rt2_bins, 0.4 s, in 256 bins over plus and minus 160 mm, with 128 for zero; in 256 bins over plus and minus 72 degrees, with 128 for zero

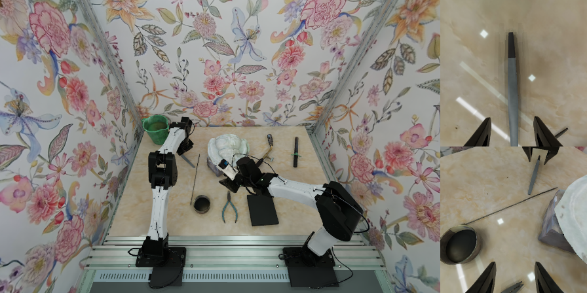R 303 45 135, 40 68 -62, 86 -51 0, 41. L 524 279 58, 18 19 -97, 69 -73 -1, 43. Camera -133 61 901, 64 0 -77, 0 -100 0

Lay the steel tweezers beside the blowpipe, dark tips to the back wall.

0 128 128 128 128 128 128 140 128 128 128 128 128 128 135
